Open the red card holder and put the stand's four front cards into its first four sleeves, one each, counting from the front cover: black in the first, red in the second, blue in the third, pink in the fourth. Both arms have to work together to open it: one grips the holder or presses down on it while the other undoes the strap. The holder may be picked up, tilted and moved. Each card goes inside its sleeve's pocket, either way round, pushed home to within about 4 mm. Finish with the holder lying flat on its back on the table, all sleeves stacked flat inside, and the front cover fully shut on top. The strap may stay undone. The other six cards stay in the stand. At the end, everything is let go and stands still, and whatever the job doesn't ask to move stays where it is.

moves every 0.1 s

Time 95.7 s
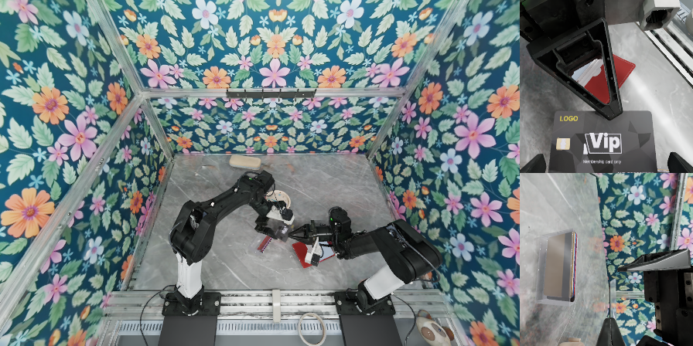C551 R528698332401515501486402511001 L522689337563569465451500413094

L498512505496500498500
L499511504497500499500
L498510503
L498509503
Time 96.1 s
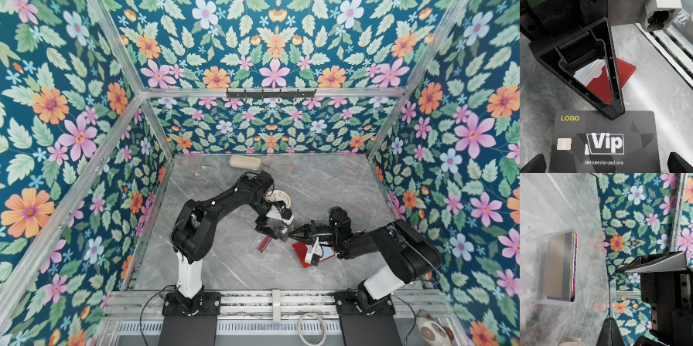C551 R528698332401515501486402511001 L522689337565567463452499412094

L498509503
L498509503
L498508503
L498506502
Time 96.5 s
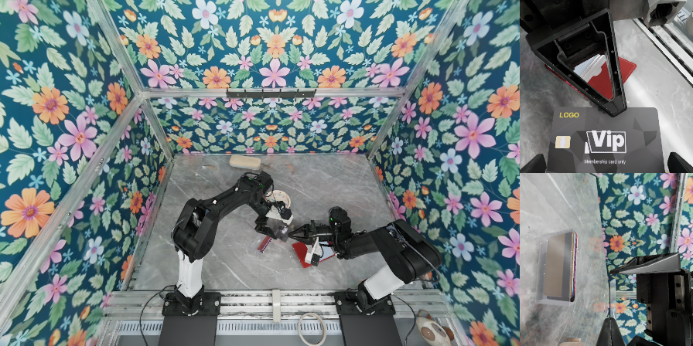C551 R528698332401515501486402511000 L522691338564567463452498412094

L499503501
hold
hold
hold
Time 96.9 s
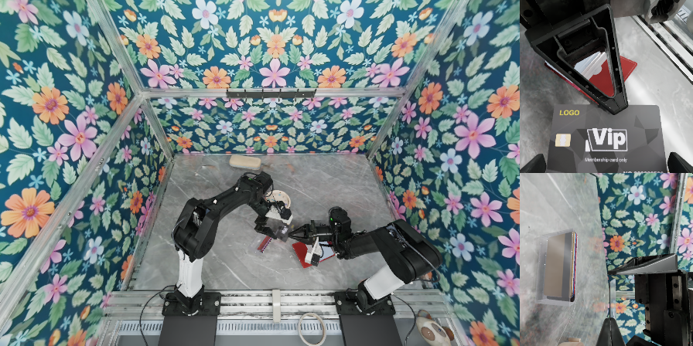C551 R528698332401515501486402511000 L522692338564567463452498413094

L500500500500500500470
L500500500500500500470
L500500500500500500480
L500500500500500500480
L500500500500500500480
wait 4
R500500500500500500514
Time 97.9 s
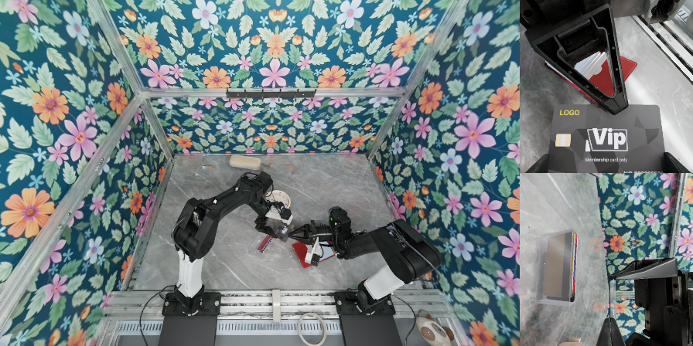C551 R528698332401515501486402511002 L522692338564567463452498413085

R500500500500500500509
R500500500500500500506
hold
hold
